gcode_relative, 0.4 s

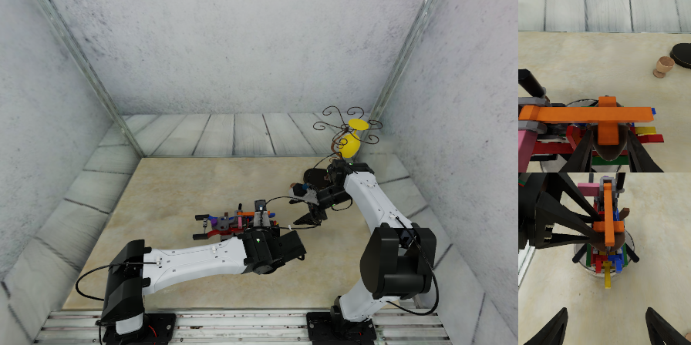R 290 -177 201, -4 78 -63, 100 6 2, 74. L 262 -60 189, 86 8 -50, 9 -100 1, 28. Camera -55 -55 792, 66 -1 -75, -1 -100 0

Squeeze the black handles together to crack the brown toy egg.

T1 G91 G1 X0.0 Y0.0 Z0.0 A0.0 B0.0 C0.0 S73.8
T2 G91 G1 X-32.5 Y3.3 Z40.0 A1.6 B0.3 C-0.6 S70.5
